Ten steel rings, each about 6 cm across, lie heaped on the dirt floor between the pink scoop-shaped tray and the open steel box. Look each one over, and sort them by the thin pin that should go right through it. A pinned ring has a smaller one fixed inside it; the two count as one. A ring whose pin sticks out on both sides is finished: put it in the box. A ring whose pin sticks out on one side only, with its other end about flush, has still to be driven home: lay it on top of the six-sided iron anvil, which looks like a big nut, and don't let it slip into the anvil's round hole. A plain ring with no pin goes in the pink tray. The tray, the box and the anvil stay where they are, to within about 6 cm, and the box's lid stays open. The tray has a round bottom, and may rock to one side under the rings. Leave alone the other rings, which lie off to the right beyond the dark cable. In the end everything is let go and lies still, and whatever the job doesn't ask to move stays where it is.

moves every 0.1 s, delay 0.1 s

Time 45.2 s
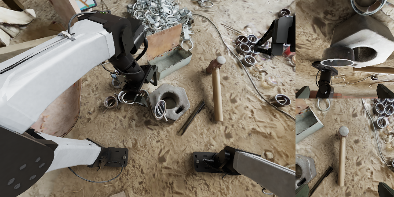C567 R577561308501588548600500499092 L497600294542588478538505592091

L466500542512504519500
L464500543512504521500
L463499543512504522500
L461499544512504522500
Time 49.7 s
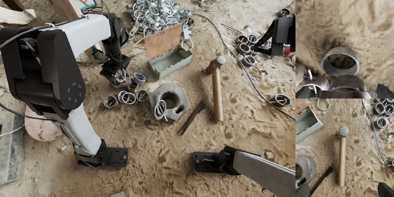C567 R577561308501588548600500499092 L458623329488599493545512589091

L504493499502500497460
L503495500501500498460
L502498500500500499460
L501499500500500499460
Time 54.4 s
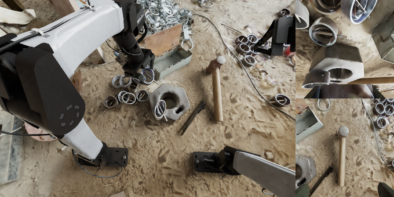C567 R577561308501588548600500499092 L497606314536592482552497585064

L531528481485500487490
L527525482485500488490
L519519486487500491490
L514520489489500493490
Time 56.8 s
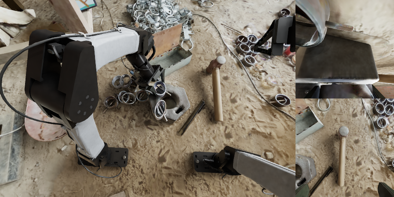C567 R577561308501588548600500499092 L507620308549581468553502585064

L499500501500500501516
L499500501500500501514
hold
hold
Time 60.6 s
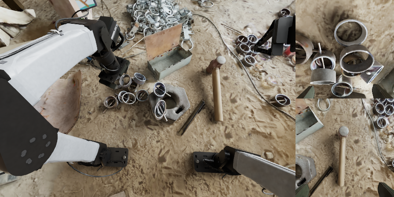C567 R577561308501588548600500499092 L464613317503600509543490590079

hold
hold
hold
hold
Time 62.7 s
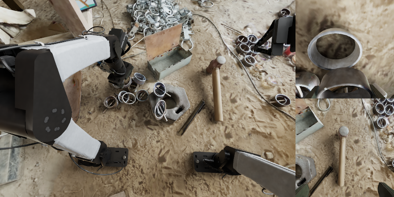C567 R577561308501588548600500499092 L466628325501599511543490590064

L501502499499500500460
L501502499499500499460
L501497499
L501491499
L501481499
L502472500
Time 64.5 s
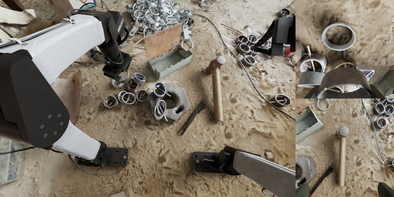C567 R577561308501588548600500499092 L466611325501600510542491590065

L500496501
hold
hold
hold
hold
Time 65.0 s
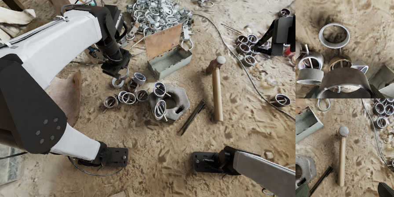C567 R577561308501588548600500499092 L467610325502599511542489590065

L497490497499502500490
L494478495499503501490
L482477493500509502490
L470481493501514503490
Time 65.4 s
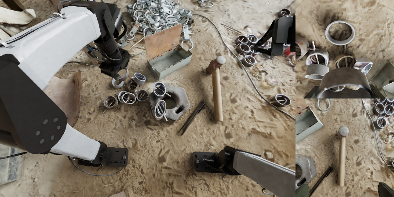C567 R577561308501588548600500499092 L466607322501600507545493589065

L470489492500513503490
L468496491499517504490
L464500488498520504490
L469502487497517504490
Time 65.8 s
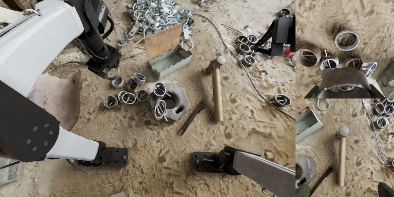C567 R577561308501588548600500499092 L455602320501600507557494582065

L467505483496519504490
L464508481495521505490
L470509482495517505490
L468508481494518505490
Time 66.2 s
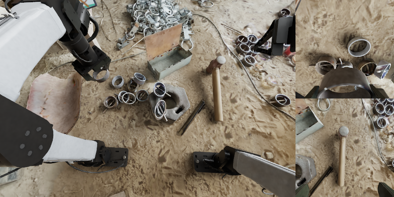C567 R577561308501588548600500499092 L446602317500600506568496573065

L464507480493520505490
L470507483494516504490
L468507482494518505490
L465508480494520504490
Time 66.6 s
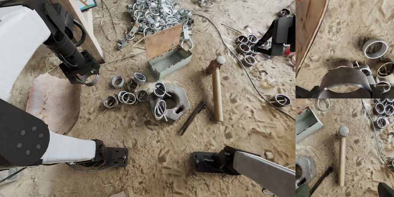C567 R577561308501588548600500499092 L436602313498600502580501560065

L458508476492522505490
L455508475492524505490
L456508475491526505490
L456508475491526504490
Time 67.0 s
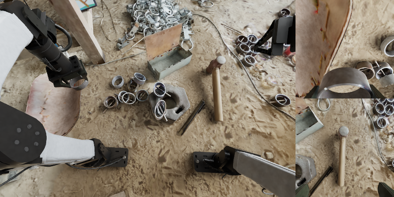C567 R577561308501588548600500499092 L422603307495600499590505544065

L457509475490527504490
L457510475489527503490
L470510481490521502490
L471516482490519502490
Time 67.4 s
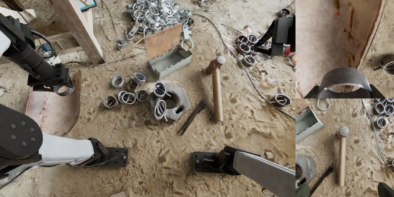C567 R577561308501588548600500499092 L410603301491600496597510523065

L468521483490519501490
L470522483490516501490
L472531482490515501490
L476540482490514500490
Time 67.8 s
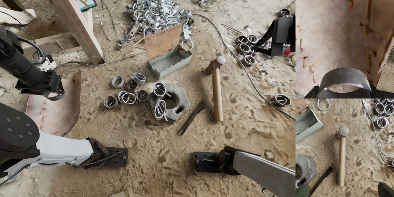C567 R577561308501588548600500499092 L402605298489599494599512510065

L479540482491511499490
L485541482491509498490
L491539484492506499490
L494538486493504499490
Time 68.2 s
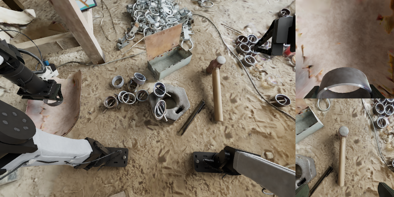C567 R577561308501588548600500499092 L395614295488599492599512499065

L497533486493502498490
L497529487493501498490
L497527488494501499490
L498526488494500499490
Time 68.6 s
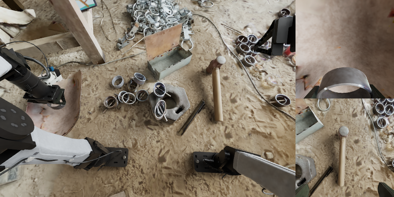C567 R577561308501588548600500499092 L394621294488599492599512496065

L499525487494500499490
L499524488494499499490
L499523488495499499490
L500523488494499499490
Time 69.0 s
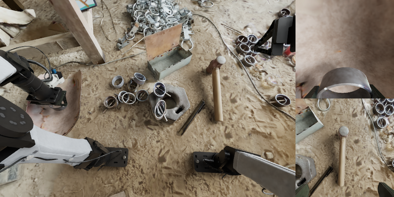C567 R577561308501588548600500499092 L393624293487599491599512495065

L500522487494499499490
L501519488494499499490
L501516488495499499490
L500515489495499499490
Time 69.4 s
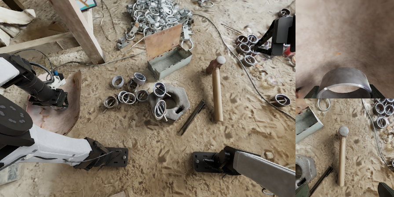C567 R577561308501588548600500499092 L393626293487599491599512495065

L500514489495499499490
L501514490495499499490
L501514490495499499490
L501511491495499499490
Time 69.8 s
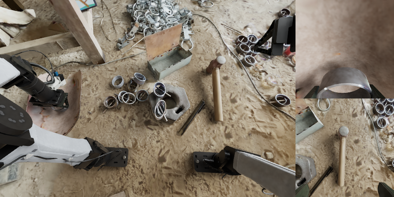C567 R577561308501588548600500499092 L394628292488599489599511495065

L500506494497499500490
L499502497
hold
hold
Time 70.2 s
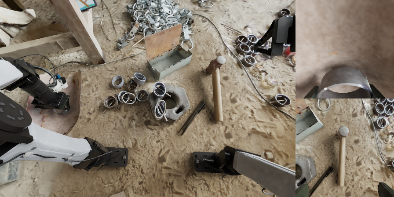C567 R577561308501588548600500499092 L394630290488598486599511495065

hold
hold
L500500500500500500516
L500500501500500499516
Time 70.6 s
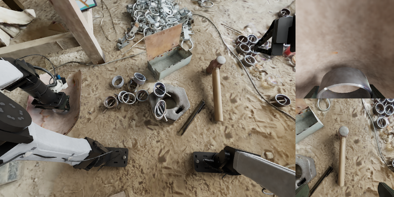C567 R577561308501588548600500499092 L394630290488598486599511495065

L500500500500500500514
hold
hold
hold
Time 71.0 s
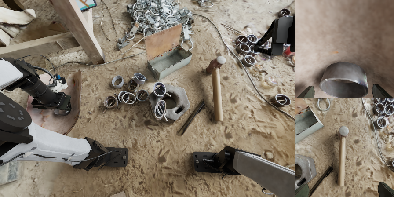C567 R577561308501588548600500499092 L393630290488598486599511495079

L501487501
L501473501
L507454504503496500500
L511440509508492503500
L523443512512485505500
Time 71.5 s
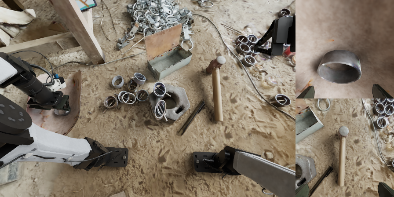C567 R577561308501588548600500499092 L396620287491598483600509498079

L534453514514479505500
L543470514514476502500
L545480512514473501500
L547487508512472499500
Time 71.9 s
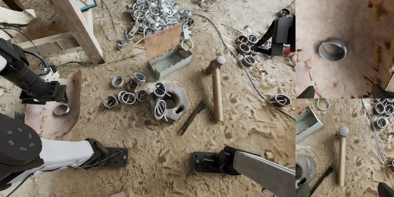C567 R577561308501588548600500499092 L404609291486599492598515515079

L550493503510471497500
L548495502510472496500
L546495501510472496500
L543495500509473495500
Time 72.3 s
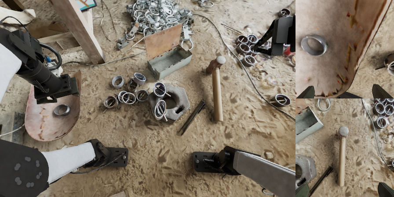C567 R577561308501588548600500499092 L419605294486599501590512542079

L542495499508474495500
L540496498507475495500
L539496498507476495500
L536496498506476495500
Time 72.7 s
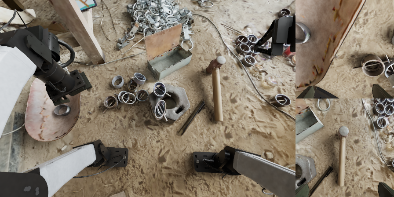C567 R577561308501588548600500499092 L431604296487599508579505561079

L535497497506477495500
L534497497506478495500
L533497496506478495500
L531497496505478495500
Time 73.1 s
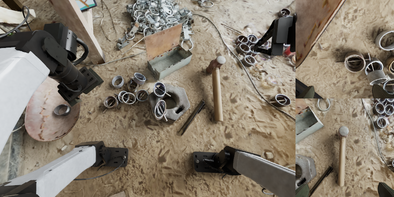C567 R577561308501588548600500499092 L442602297489598513567497574079

L530497495504478496500
L528497496504479496500
L527496497505479497500
L526495498506479497500
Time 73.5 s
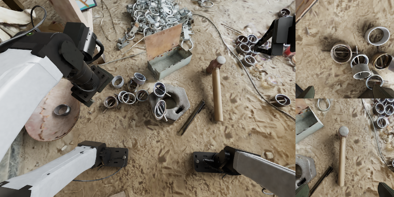C567 R577561308501588548600500499092 L453602298491598516553491584079

L526493499507479497500
L526494501507478497500
L527494503508478496500
L529499505509477496500
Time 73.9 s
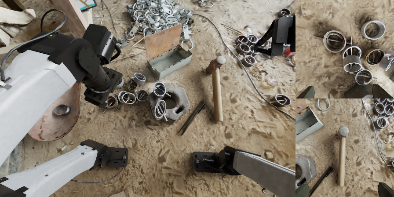C567 R577561308501588548600500499092 L461601297491598519540487591079

L530504507509477495500
L524514505507480496500
L515522501504484498500
L508526497501488500500
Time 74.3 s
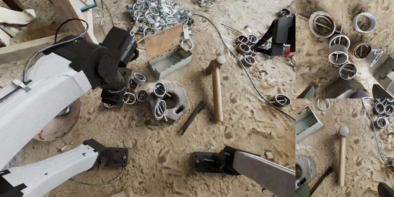C567 R577561308501588548600500499092 L471603300492596527522475594079

L504519496500492501500
L501516497500495501500
L500515498500497502500
L500515497
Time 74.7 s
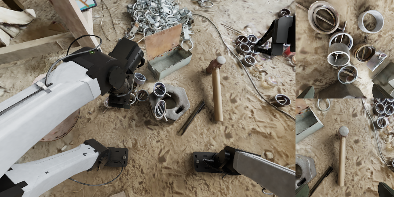C567 R577561308501588548600500499092 L472609300491596528513474596079

L500514496
L500513496
L499513496
L499513497
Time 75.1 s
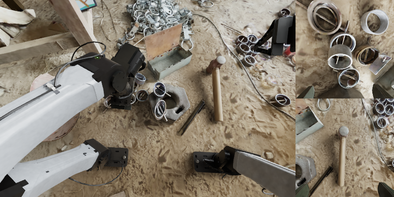C567 R577561308501588548600500499092 L472613300491596527512474596079

L500511497
L500508497
L499506497
L500504497
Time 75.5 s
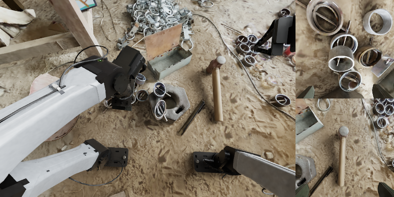C567 R577561308501588548600500499092 L472614300491596527512474596079

L500504496
L500503497
L499502498
hold
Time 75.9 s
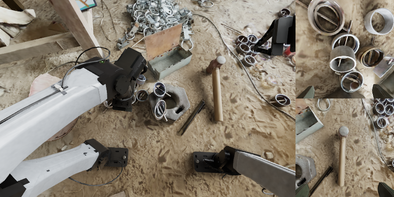C567 R577561308501588548600500499092 L472615299490596527513474596079

hold
hold
L499512503498501500500
L498524506496502500500
L497533508495502500500
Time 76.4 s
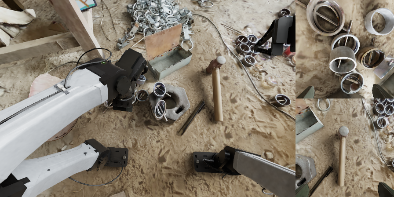C567 R577561308501588548600500499092 L473619300489596527513475596079

L496536508495503499500
L497532506496503498500
L497527504497503498500
L499516502498502498500
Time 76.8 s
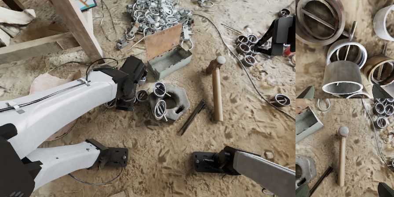C567 R577561308501588548600500499092 L471630303489596524514477596079

L499507500498502499500
hold
hold
hold
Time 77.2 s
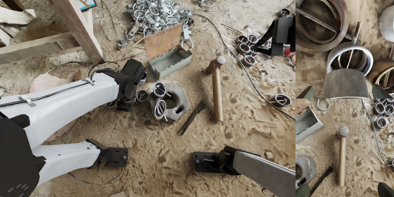C567 R577561308501588548600500499092 L471632303488596524515478596079

hold
L501500501499501498460
L501500501499500498460
L501500501500500499460
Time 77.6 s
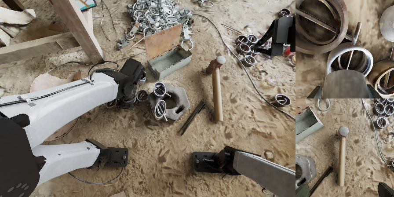C567 R577561308501588548600500499092 L471632303490597523515478596053

L501500500499500499460
L501500500499500499460
L501500500499500499460
L502493499
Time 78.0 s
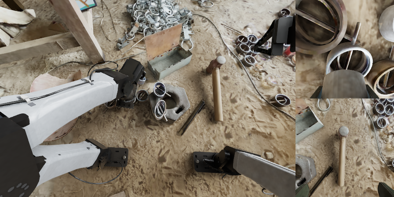C567 R577561308501588548600500499092 L471632303490597523515478596053

L503487499
L505474499
L507462501
L508452507505500498490
L510445514509499496490
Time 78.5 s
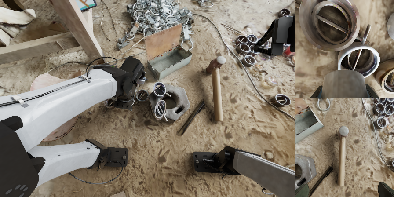C567 R577561308501588548600500499092 L470627299487598515516487598053

L510444515509499496490
L509446512508499496490
L508460511508499497490
L507472510508499497490
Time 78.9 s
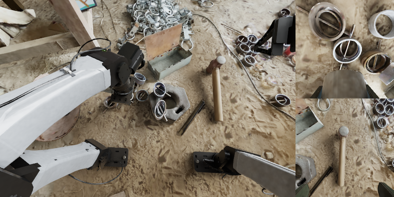C567 R577561308501588548600500499092 L471615301488598517516485598053

L506480507507499497490
L505482506506499498490
L505482506506499498490
L505482506506499498490
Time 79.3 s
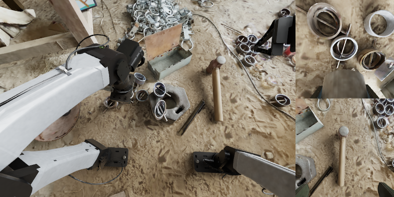C567 R577561308501588548600500499092 L471614301489598518516484597053

L504484506506499498490
L502490504505499499490
L500496502
L499499501
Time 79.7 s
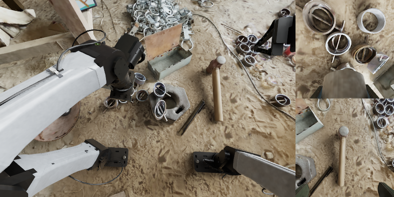C567 R577561308501588548600500499092 L473610303491597523515479597053

L498500501
hold
hold
hold
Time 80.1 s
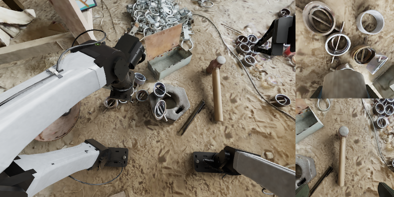C567 R577561308501588548600500499092 L472610303490597523514478597053

hold
L497489500499502500490
L495477500499503500490
L486476504498508501490
L478481507497512501490
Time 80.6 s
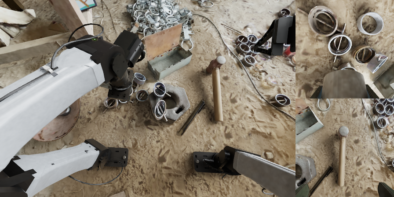C567 R577561308501588548600500499092 L471604303489597522517479596053

L471492505494516502490
L471498503493519502490
L473500502493521502490
L473499502493522501490
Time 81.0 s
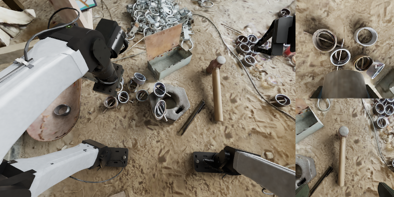C567 R577561308501588548600500499092 L460603304487598518528486595053

L473499502493522501490
L472499503493522500490
L472501503492523500490
L472502504492523500490
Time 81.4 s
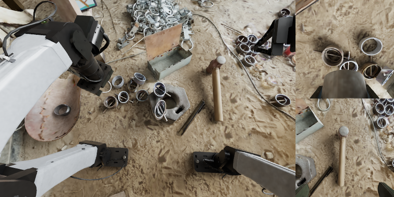C567 R577561308501588548600500499092 L450602304487598514541492591053

L471504505491524500490
L470505504490524500490
L469505504490525499490
L468505505490526499490
